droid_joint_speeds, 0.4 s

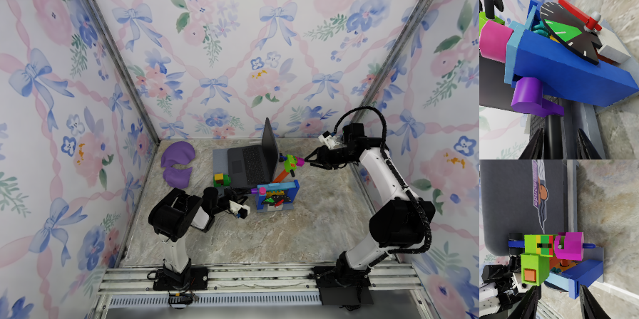R joints -3 96 92 -63 -41 10, 383 -214 251, 33 64 -69, 4 -74 -67, 43. L joints -24 106 24 67 36 77, 316 56 96, 47 -86 -20, -42 -2 -91, 33. Camera -116 85 900, 62 -1 -78, -1 -100 0

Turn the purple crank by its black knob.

[0.00, 0.00, 0.00, 0.00, 0.00, 0.00, 0.53, 0.00, 0.00, 0.00, 0.00, 0.00, 0.00, 0.63]
